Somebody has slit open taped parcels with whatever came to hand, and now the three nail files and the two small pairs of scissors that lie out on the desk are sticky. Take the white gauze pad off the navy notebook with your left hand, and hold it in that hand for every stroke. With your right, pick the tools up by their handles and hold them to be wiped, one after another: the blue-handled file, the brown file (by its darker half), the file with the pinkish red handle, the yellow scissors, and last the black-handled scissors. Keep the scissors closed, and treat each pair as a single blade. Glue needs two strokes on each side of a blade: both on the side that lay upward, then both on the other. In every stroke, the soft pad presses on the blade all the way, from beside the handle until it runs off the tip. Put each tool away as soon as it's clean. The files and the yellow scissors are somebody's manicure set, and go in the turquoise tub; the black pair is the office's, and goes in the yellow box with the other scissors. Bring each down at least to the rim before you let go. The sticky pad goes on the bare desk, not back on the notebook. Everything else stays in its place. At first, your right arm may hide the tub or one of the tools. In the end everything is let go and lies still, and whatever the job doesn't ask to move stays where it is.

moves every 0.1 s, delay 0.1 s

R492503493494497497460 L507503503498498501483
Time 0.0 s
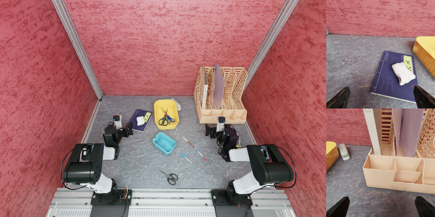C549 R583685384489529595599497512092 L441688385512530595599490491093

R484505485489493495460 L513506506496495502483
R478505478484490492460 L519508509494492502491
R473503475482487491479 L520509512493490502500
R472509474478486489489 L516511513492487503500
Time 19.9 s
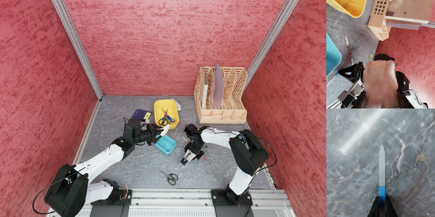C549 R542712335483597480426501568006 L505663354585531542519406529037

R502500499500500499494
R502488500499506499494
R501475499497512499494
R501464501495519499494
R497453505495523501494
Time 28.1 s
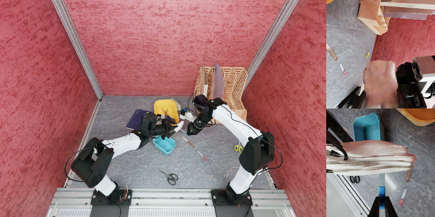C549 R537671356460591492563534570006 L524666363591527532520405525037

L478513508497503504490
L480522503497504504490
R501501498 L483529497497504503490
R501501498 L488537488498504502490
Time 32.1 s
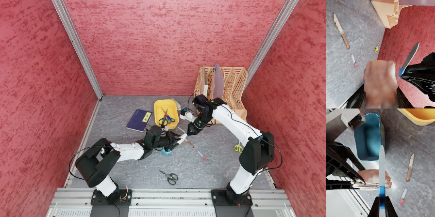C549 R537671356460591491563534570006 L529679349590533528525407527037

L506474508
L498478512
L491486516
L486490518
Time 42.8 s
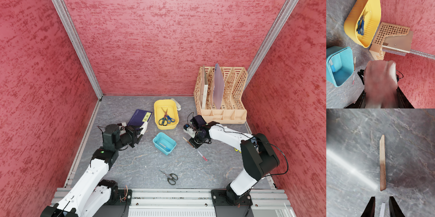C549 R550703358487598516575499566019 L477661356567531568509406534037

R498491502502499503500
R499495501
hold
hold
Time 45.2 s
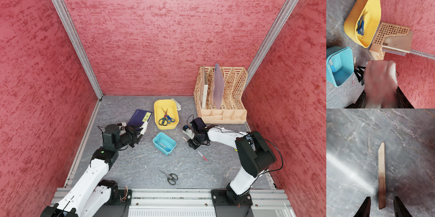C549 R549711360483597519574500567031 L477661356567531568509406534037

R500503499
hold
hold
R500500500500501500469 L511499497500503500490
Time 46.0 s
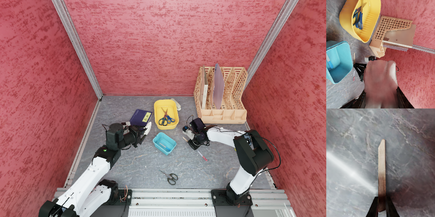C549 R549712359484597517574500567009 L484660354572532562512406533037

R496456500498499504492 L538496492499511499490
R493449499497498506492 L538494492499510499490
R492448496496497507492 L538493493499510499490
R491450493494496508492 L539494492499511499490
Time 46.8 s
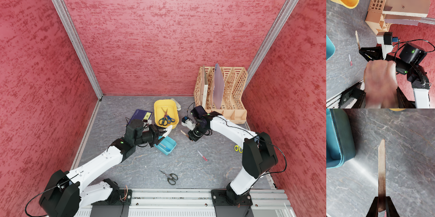C549 R543689360474596508571514569009 L510658349585532541522407529037

R492470487492496507492 L524498497499506498490
R493475487492496506492 L522501499499505499490
R492475489492496507492 L524502499499506499490
R493480492494496506492 L520502498499505499490
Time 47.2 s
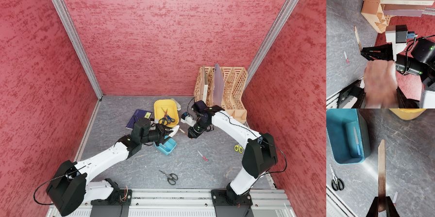C549 R540681358468595501568522570009 L518658349588532536523406527037

R495484492494497505492 L515502499499504499490
R496486493495497504492 L513502500499504499490
R496485494496498505492 L513502500499504499490
R496485495496498505492 L512503499498504499490
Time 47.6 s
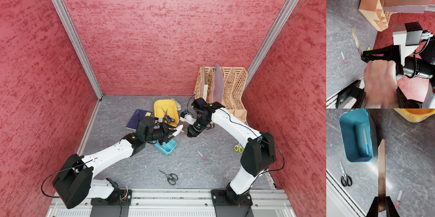C549 R538677357464593496566528570009 L522658351589532534523406526037

R496485496496498505492 L512504497498504499490
R496485497497498504492 L512504497499504499490
R496487496497497504492 L512504497499504499490
R498490496498498503492 L509503496499504499490
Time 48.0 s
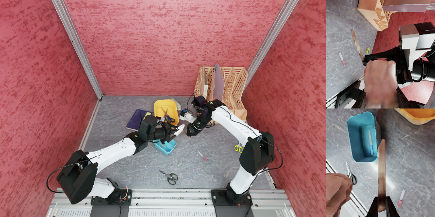C549 R537673357462592493565532570009 L525659352589532532524406526037

R499492496498498503491 L507501496499503499490
R499494497499498503492 L505500494499503499490
R499494498499499503492 L505501494498503500490
R499494499 L504502494498503500490
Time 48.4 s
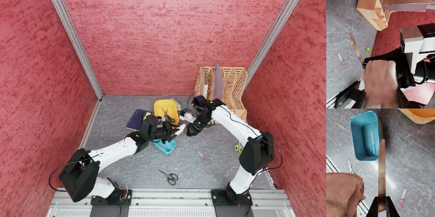C549 R537673356461592492564533570009 L525659353589531532523406526037

R499494499 L504502494498503500490
R499495500 L503504494498503500490
R499496500 L502505496
R500498500 L501504498
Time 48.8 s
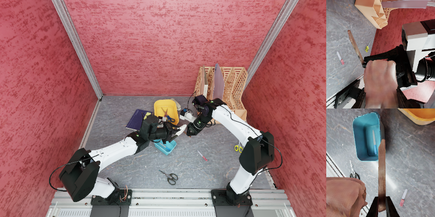C549 R536672356460591491563535570009 L526659351590531530523406525037

R500499499 L500503499
hold
hold
hold
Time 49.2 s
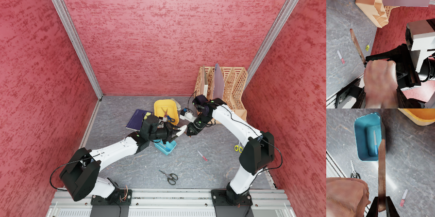C549 R536672356459591491563535570009 L526659351591531529524406526037

L507507509
L516512519
L515518517
L509516510
L501510501
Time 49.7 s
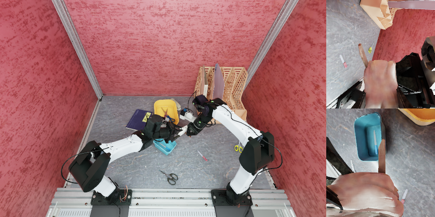C549 R536672356459591491563535570009 L530665355590533528525407528037

L497514497
L491514501
L487512507
L482512512498500502490
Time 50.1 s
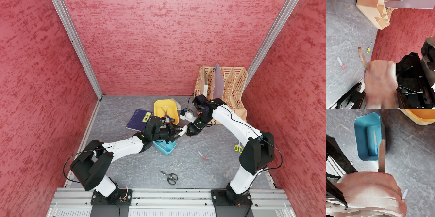C549 R536672356459591491563535570009 L530666355591529529522406525037

L479512515498499503490
L479512515498500503490
L480512513498501503490
L480512513498501503490
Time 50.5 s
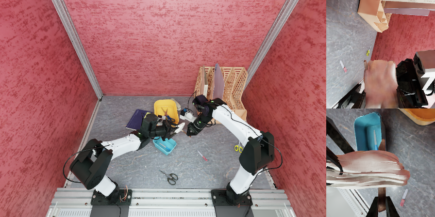C549 R536672356459591491563535570009 L524666360591528530521405525037

L480512514498501504490
L480512515498500504490
L480513515498500504490
L487500514497500504490
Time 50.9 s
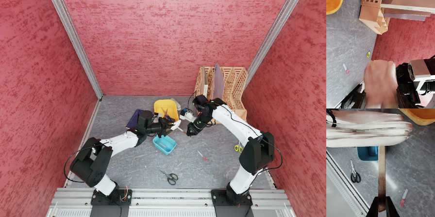C549 R536672356459591491563535570009 L518667365591528530521406526037

L496483513498501503490
L512478499
L522486484
L522501476
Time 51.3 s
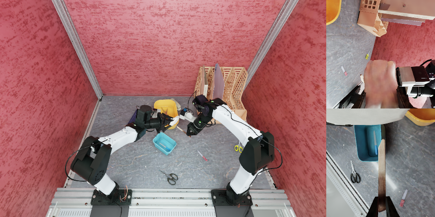C549 R536672356459591491563535570009 L519662368591529529521406526037

L524503471498499503490
L521501475499496502490
L518498479500495501490
L508503487501494500490
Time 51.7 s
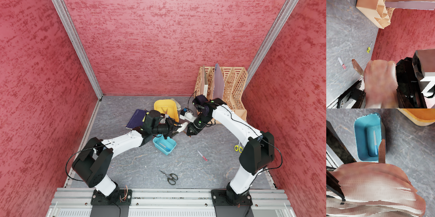C549 R536672356459591491563535570009 L530664358592532524525407527037

L497509495502494500490
L490513498502495500490
L490513498502496500490
L486510504501496500490
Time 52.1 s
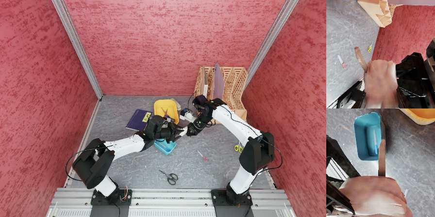C549 R536672356459591491563535570009 L532666355592530526524406526037

L481509509499497502490
L477510513498497503490
L474510515498497503490
L476510513498499503490
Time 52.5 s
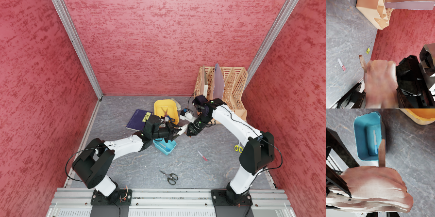C549 R536672356459591491563535570009 L528666358592528529521405525037

L478510511498500503490
L478510510498501504490
L478511511498501504490
L478511513498501504490
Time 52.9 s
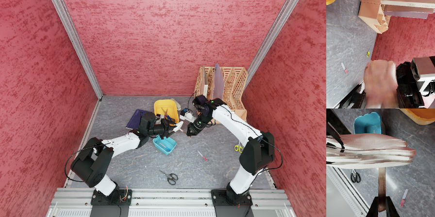C549 R537672356459591491563535570009 L523666363592527530520405525037

L478511514498500504490
L480520509497500504490
L483526503498501503490
L488532494
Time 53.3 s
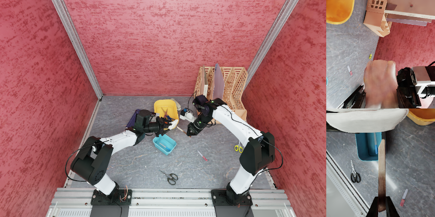C549 R537671356459591491563535570009 L516669367591530530522406527037

L491539488
L505528480
L517513477503501500490
L523499478505500499490
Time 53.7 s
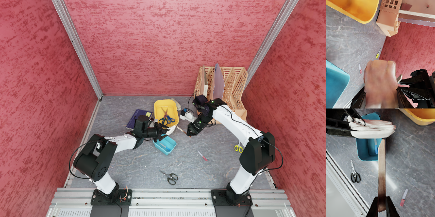C549 R537671356459591491563535570009 L515680362590533528524408530037

L516496488504498499490
L509496494503496499490
L507495496502495500490
L507496494502495500490
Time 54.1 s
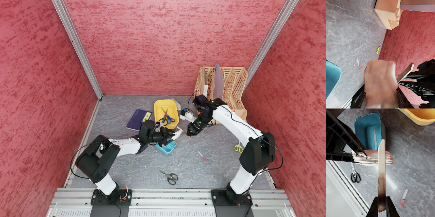C549 R536671356459591491563535570009 L522680356591532525525407527037

L508497493501496500490
L505496495502496500490
L502495498502496500490
L502495498502496500490
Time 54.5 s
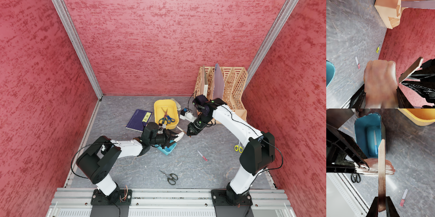C549 R536671356459591491563535570009 L526680353591532526525407527037

L502495497502496500490
L502494496502497499490
L500494498502497499490
L498494500502497499490
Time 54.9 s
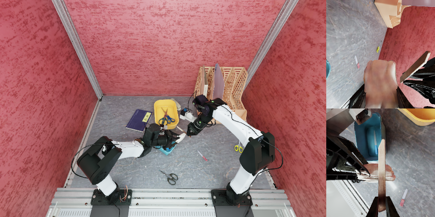C549 R536671356459591491563535570009 L528680351591532526525407528037

L496494502502496499490
L496495502502497500490
L496495501502497500490
L496495501502497500490
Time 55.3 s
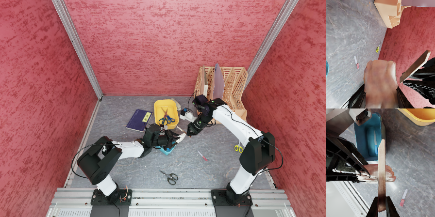C549 R536671356459591491563535570009 L528680352591532527525407528037

L497496500
L498498500
hold
hold
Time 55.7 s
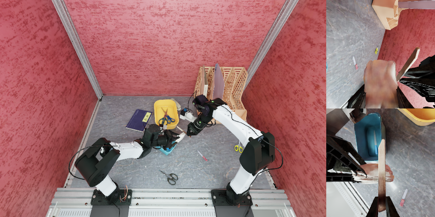C549 R536671356459591491563535570009 L527678352590531529524407526037

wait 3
L502492501
L503484503
L505480505
L507477507
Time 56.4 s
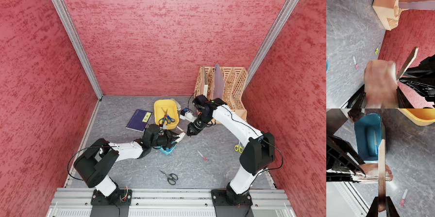C549 R536671356459591491563535570009 L527677352590532530524407527037

L500484511
L493490513
L488491516
L485490519
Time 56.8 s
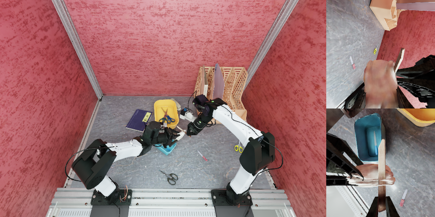C549 R536671356459591492562535570009 L527675354590533530525407528037

L485490519502503498490
L487490517503504498490
L487491516503504498490
L488492516503504499490
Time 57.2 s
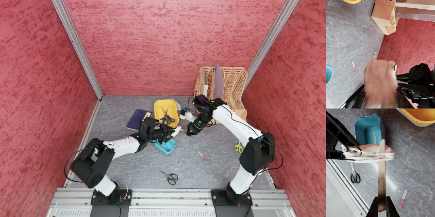C549 R536671356459591492562535570009 L521674359589533531524408530037

L487492517503504499490
R501501499 L487492519503504499490
R501501498 L488507512503503499490
R501501498 L490521504503504499490
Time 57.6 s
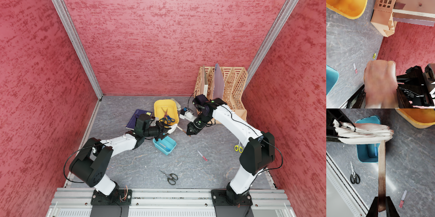C549 R536671356459591492562535570009 L515673364589532531523407529037

L506525488501504500490
L520521477499504501490
L526507478
L531499477
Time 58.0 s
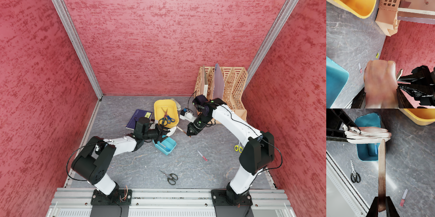C549 R536672356459591491563535570009 L517679360590533528525407528037

L528499480
L524500483501497499490
L517490494501497499490
L509481506501496498490
